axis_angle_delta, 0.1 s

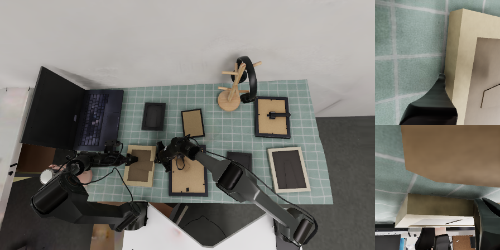R 214 242 16, -27 63 -73, -92 -38 2, 0. L 220 372 30, 11 -45 -88, -1 -89 45, 69. Camera 153 8 893, 27 10 -96, 4 -100 -9

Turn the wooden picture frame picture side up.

right position: 0.3 0.0 -0.3; rotation: -0.07 -0.97 -0.22 1.2
left position: -0.4 -1.5 0.6; rotation: -0.77 0.23 -0.60 1.6; gripper: 6.9
